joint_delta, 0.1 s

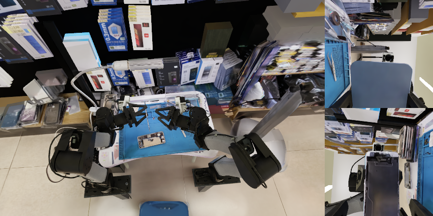R joints 25 71 16 52 -39 81, 250 -13 189, 44 90 -5, 6 -9 -99, 81. L joints -10 88 21 66 62 -88, 282 54 179, 31 -95 -3, -1 -3 100, 66. Camera -151 -7 920, 51 -3 -86, -9 -100 -2

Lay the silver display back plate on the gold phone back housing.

R437422576168410267501 L506455565220565724490
